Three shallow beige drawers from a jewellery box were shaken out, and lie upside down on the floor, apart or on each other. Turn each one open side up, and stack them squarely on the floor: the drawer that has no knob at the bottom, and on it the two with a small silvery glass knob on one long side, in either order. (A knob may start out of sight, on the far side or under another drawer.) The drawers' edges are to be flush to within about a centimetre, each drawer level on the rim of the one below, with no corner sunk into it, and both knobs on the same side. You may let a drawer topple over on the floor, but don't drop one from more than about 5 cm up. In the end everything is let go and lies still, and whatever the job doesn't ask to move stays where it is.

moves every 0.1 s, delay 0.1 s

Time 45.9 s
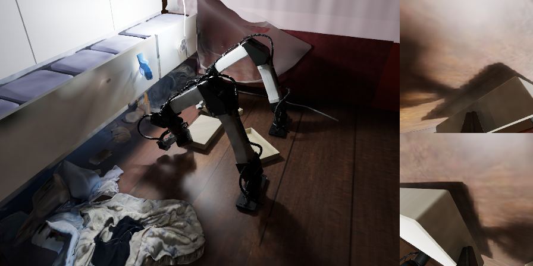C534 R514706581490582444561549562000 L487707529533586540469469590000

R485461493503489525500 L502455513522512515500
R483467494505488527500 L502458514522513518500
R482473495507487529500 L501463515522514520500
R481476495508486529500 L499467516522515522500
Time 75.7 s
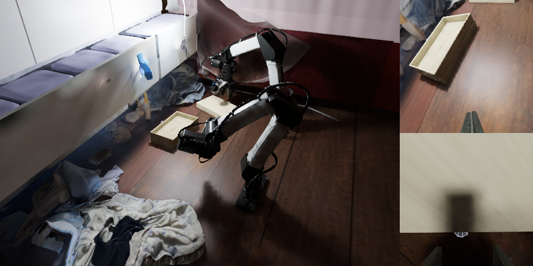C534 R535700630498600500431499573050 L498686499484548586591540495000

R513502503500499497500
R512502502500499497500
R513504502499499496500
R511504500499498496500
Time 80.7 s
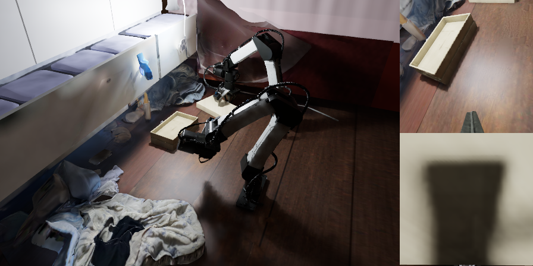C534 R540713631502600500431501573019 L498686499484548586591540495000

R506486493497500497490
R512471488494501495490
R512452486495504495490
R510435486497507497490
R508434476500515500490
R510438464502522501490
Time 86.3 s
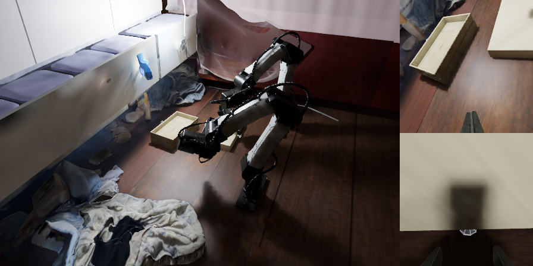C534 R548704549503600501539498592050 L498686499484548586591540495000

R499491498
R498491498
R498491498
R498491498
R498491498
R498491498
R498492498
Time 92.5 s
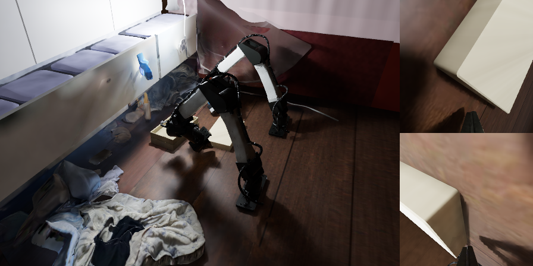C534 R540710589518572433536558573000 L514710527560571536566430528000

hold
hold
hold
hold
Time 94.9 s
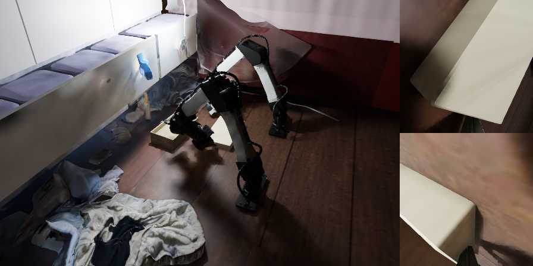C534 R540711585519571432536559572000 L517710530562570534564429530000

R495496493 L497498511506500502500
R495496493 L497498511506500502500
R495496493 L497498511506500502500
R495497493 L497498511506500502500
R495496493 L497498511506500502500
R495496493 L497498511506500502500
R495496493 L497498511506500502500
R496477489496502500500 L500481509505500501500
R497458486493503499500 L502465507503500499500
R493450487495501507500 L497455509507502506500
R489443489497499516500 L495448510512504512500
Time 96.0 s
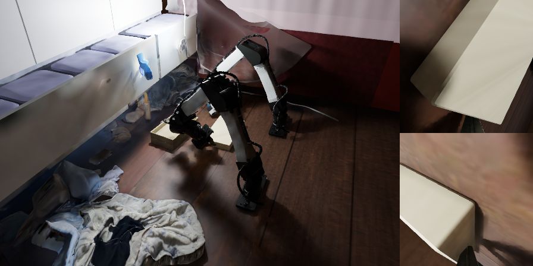C534 R539709585519571432537559572000 L517708531562571533564430530000

R489446489499497523500 L497451509517506518500
R490452488499495526500 L499456507518508520500
R491459487499494528500 L500465506518510522500
R492465486500493528500 L502472504518511522500
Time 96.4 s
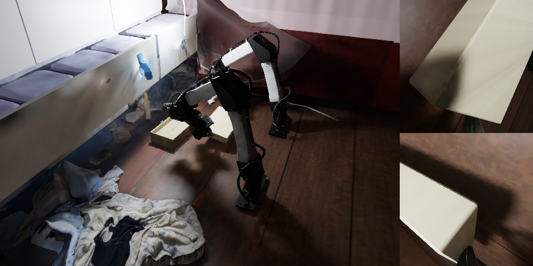C534 R537698586508578438524559577000 L514696532551577539576438522000

R490468487501492530500 L501477505518512524500
R486469489502491532500 L498477507519512525500
R485470490503491533500 L496477508519512527500
R484471491504490534500 L495478509519512528500
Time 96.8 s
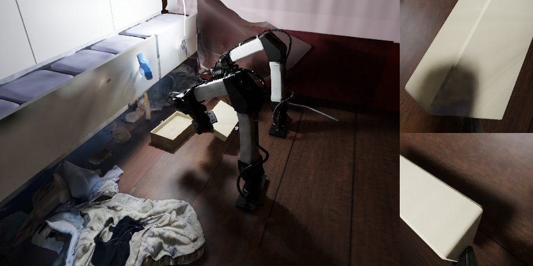C534 R537693585495582443506557582000 L514691530539581543587452510000

R484472491505490534500 L494479510519513529500
R483472492506489534500 L492479511519513529500
R483473492506489534500 L491479511519513530500
R483473492507488535500 L490479512519513531500
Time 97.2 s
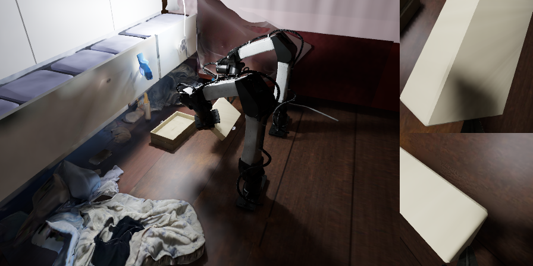C534 R535688585478584451485547587000 L513687530524584549597475496000

R483474493508488535500 L490479512519513531500
R482474494509488535500 L489479514519513532500
R482475495510488535500 L488480514519512533500
R482475495511488535500 L488479515519512533500
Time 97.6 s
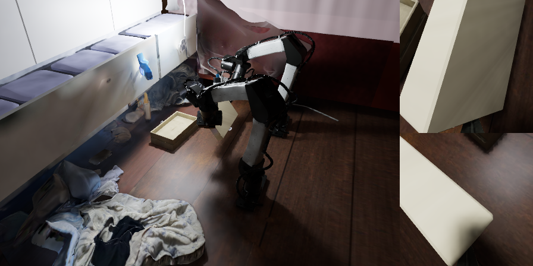C534 R534686584463582457468532589000 L513686529510583554599498485000

R482476495512488535500 L487479515519512534500
R482476496513487536500 L486477517519512535500
R481476497514487536500 L486478517519512536500
R481476497514487536500 L486476517519511536500
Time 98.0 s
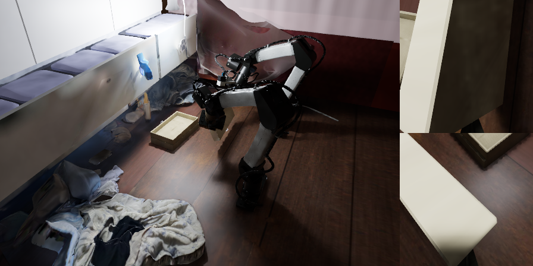C534 R533685584448577463456513589000 L512687528497580560595521476000

R482475497515487536500 L486475518520511537500
R483474498516487537500 L486473518520510537500
R484472498518487537500 L486471518520510538500
R484471498519487537500 L486469519520509538500
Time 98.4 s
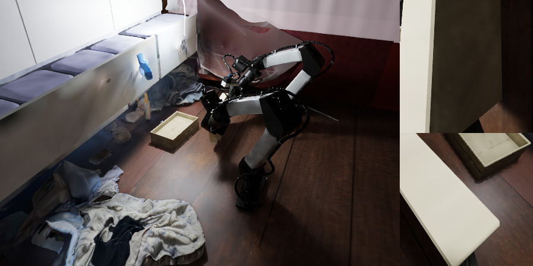C534 R533685584436570468450494586000 L512689528486575565586541470000

R485470498520487537500 L486467519520509539500
R486470498520487536500 L487465518520508539500
R487469497521488536500 L488463518520508539500
R487468497522488536500 L488461518521508540500
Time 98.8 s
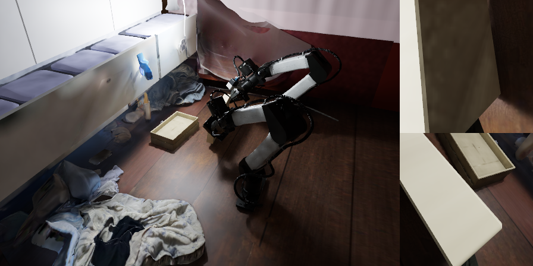C534 R532685584422557474449467579000 L512692528473566571568565465000

R488468497523489536500 L488459518521507540500
R489467497524489536500 L489456518521507540500
R492472496523490533500 L489451518523507541500
R495477496522491529500 L489445519525506541500
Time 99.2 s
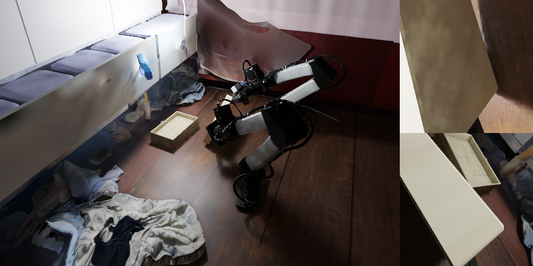C534 R531686584413545478454447571000 L511695528465557574549578462000

R500491494513491516500 L494458517521505527500
R503503492505492504500 L500472515515504512500
R502498491503493502500 L501473514514503506500
R505508489499493497500 L506486511510503498500
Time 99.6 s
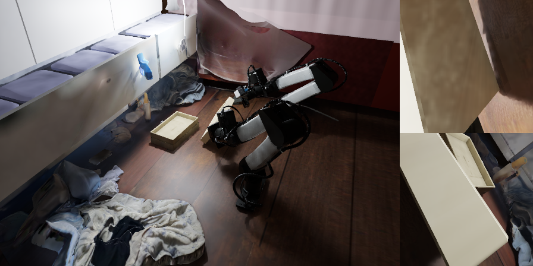C534 R532688584411540480457437565000 L510695528460549577535586464000

R508519488495493491500 L511498509507503491500
R511530486492493485500 L515509508504503485500
R512532486490494483500 L518514508503504482500
R509521486492494488500 L517509508504504485500
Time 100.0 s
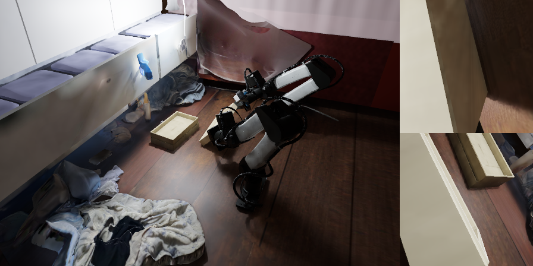C534 R535697583418552476448448568000 L512701527464556574545581461000

R507507494496494495500 L512501503505504489500
R505496501498494501500 L507494499507505493500
R503490505499494504500 L504494495507505495500
R499487507501495506500 L501493495506503498500
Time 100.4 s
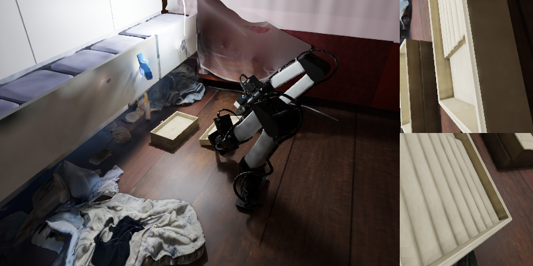C534 R541707580428561469440465572000 L516706526475563574555572458000

R494484512504496507500 L497493493504501501500
R492484516507498508500 L492494491503498504500
R491483519508500508500 L489494490503497505500
R491485522509502507500 L486495489502495507500
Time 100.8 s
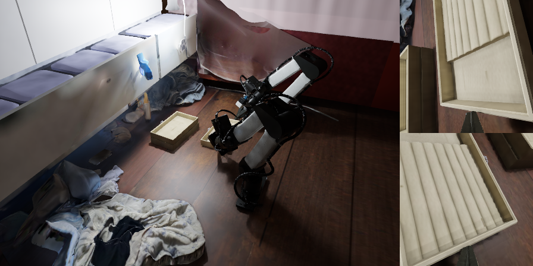C534 R542707580429560464437468571000 L517705526480561577556571458000

R491487525510503506500 L483498486500493507500
R491488526511503505500 L483499485500492507500
R491489526511503505500 L483499485500492507500
R491489523510503505500 L485501487499493507500
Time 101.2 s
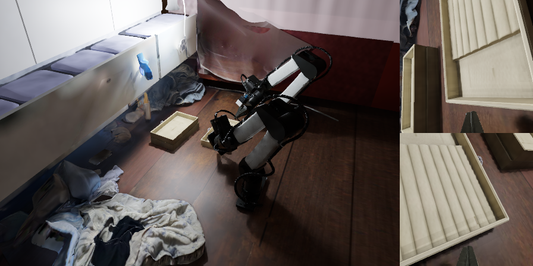C534 R542706582428559465438466571000 L515704525479559578556573460000

R491489521510503505500 L487501488499494506500
R491488519510503505500 L488501489499494506500
R491488519509503505500 L488501489499493506500
R491489519509503505500 L488501489499493506500
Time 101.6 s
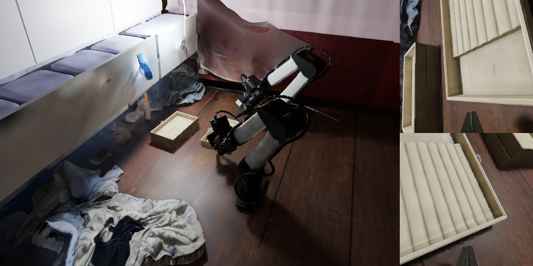C534 R542706582427560465438466571000 L515704525479559578555573460000

R491489519509503505500 L488501489499493506500
R491489519509503505500 L487501490499493506500
R492489519509502505500 L487500490499493506500
R492489519509503505500 L487500490499493506500
R492489519509503504500 L487500490499493506500
R491489519510503504500 L487500490499493506500
R491489519510503504500 L487500490499493506500
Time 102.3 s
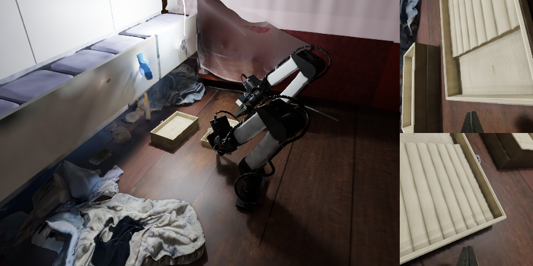C534 R542706582427559465438466571000 L515704525478559578556573460000

R491489519510503505500 L488501491499494506500
R491489520510503505500 L489500493499495505500
R491489519510503504500 L492499496499496504500
R492489518509503504500 L493498498500497504500
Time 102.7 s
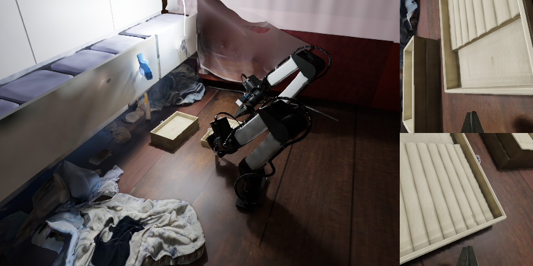C534 R542706582427559465438466571000 L514705523475559577555574461000

R492489519509503504500 L494498498500497503500
R491489519510503504500 L495499499500498503500
R491489519510503505500 L495499499500498502500
R491489519510503505500 L495499499500498502500
R491489520510503504500 L495499499500498502500
R492489519509503504500 L495499499500498502500
R492489519510503504500 L495499499500498502500
R491489519510503505500 L495499499500498502500
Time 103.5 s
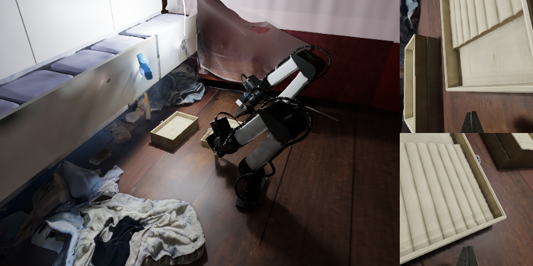C534 R542706582427559465438466571000 L513704522474559576555575462000

R491489519510503504500 L496499499
R491489519510503504500 L498499500
R491489519510503504500
R500500500500500500500 L500500500
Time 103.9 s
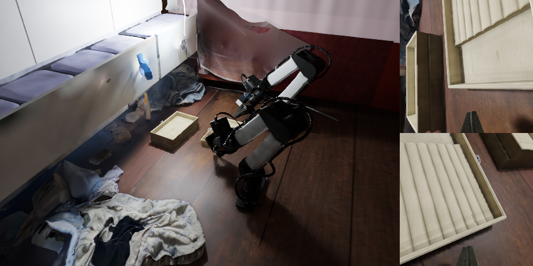C534 R542706582427559465438466571000 L512704522471558576554575462000

hold
hold
R499499505503502501500
R498499507504502501500
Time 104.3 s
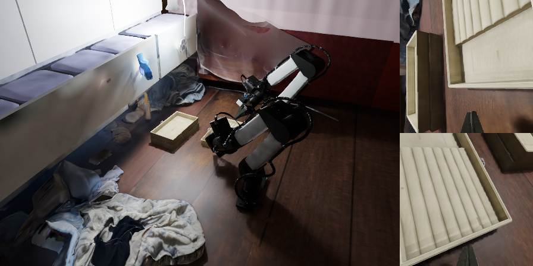C534 R543706581428559462437469571000 L512704522471558576554575462000

R498499508504502501500
R497498509504502501500
R497498508504502501500
R491492511502504501500 L502504494495500495500
R485486514499505502500 L504507489491500490500
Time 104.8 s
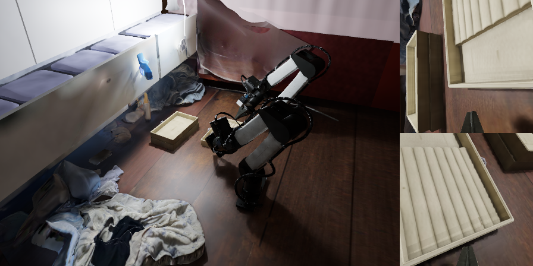C534 R543706580429559462437469571000 L512704522471559576554575462000

R476477519495507501500 L500502487487497487500
R468468525493509502500 L496493490485496487500
R461462529491510502500 L500486495485495486540
R460461529489512502500 L504487496483493485540
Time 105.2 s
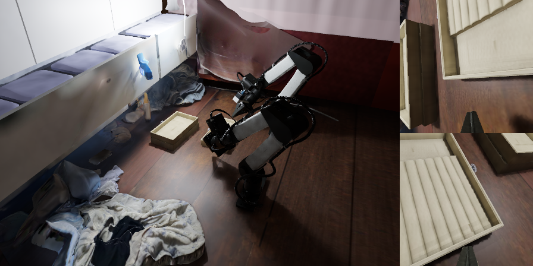C534 R538702582429557459439478576000 L510703520473567569561567458006

R468469524492510502500 L509497493485493486536
R468468524491510502500 L518500499483492484512
R465466526489511501500 L525501503482491482506
R466468526491510502500 L522498506484492484500
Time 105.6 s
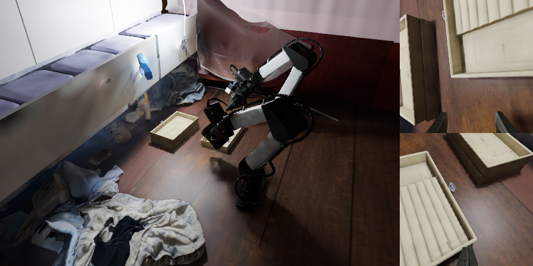C534 R530696586427553457445491583000 L511698522477577560568557454048

R467469525491510502500 L523496510485490485500
R469471524490510502500 L528500511484490484500
R469472524490509502500 L531501513484491485500
R470471524491509502500 L533501514485491484500
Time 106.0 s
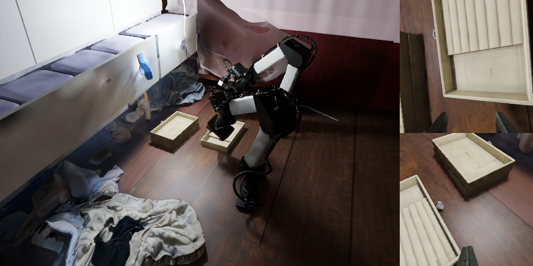C534 R523690590426550455451507587000 L519696529485585550575543450048

R472472523491508502500 L534503513485491484500
R472472523491508502500 L537504514484491483500
R474474522489509502500 L539507515483492482500
R475475521488509501500 L539509515482492481500
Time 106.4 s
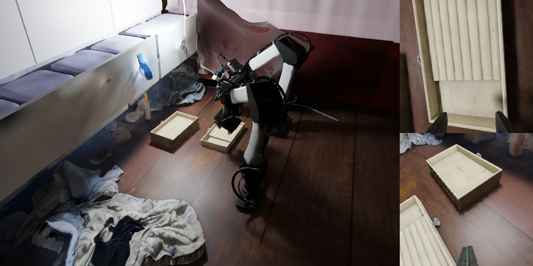C534 R516685594425545452458523588000 L530696538496592540582526449048

R478477520490508502500 L535509510484492483500
R479477521490508501500 L532512512485493483500
R481478520490508501500 L529512515487493483500
R483481519494507501500 L522511512489494486500
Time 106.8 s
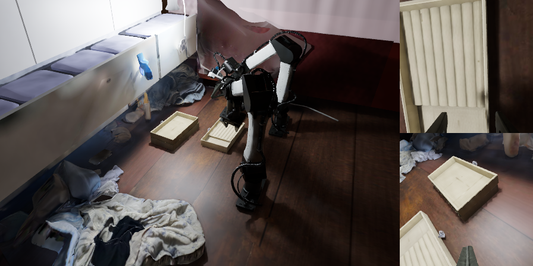C534 R513683595424541450464538585000 L537698545504595531587512452048

R486484518499506502500 L515515506493496490500
R488486518504505504500 L511517502496498494500
R489487518506504504500 L508520501497499497500
R489488518507504505500 L508519500497499497500
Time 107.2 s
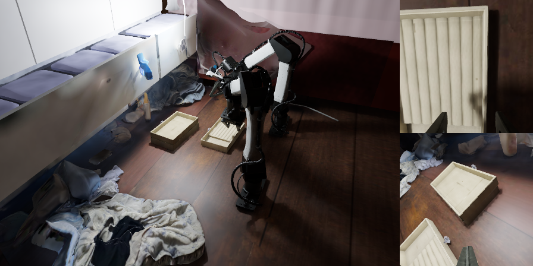C534 R512682596424540449468546583000 L539702549509595529589506454048

R489488517507504505500 L508519495495499497500
R490489517507504505500 L507517493494499497500
R490489517507504505500 L507518491493499497500
R491489517508504505500 L508519489492500496500
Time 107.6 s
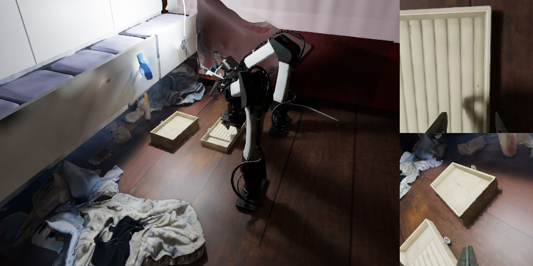C534 R511682596424540449469546583000 L539705550509595530589506455048

R490489517508503505500 L508519488492500496500
R490489517508503505500 L508518488492500497500
R490489517508503505500 L508517488493500497500
R491489517508503505500 L508515489493500497500
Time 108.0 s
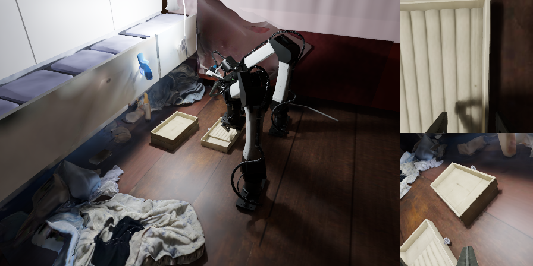C534 R511682596424540449469546583000 L540707549509596527589505455048

R491489517508504505500 L507512491494500497500
R492491514507503505500 L507510492494500497500
R493493513507503504500 L507510492494500497500
R493493513507503504500 L507510492494500497500
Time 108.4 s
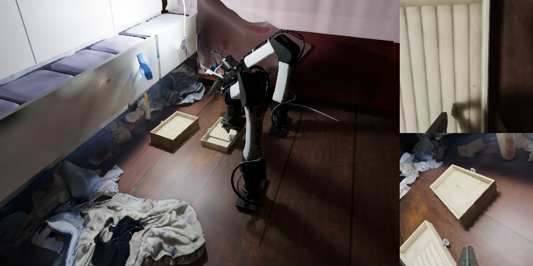C534 R511680597423539449468545583000 L540708548509596527589504454048

R494493513507503504500 L507510491494500497500
R494493513507503504500 L507510491494500497500
R494494513507503504500 L507510491494500497500
R494494513506503504500 L507510491494500497500
R493494513506503504500 L507510491494500497500
R494493513507503504500 L507508492494499497500
R494494513506503504500 L506506493495499497500
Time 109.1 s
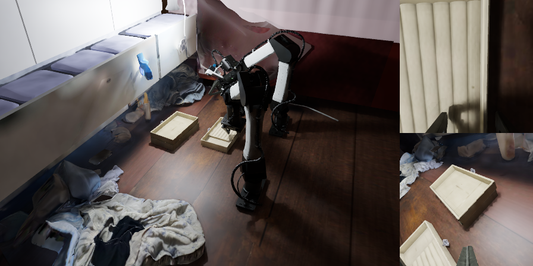C534 R511680597423539449468545583000 L540710548510596526589503454048

R494494512506503504500 L504502494497499498500
R494494512506503504500 L503501495497500498500
R494494512506503503500 L503500495498500498500
R494494512506503503500 L503500495498500498500
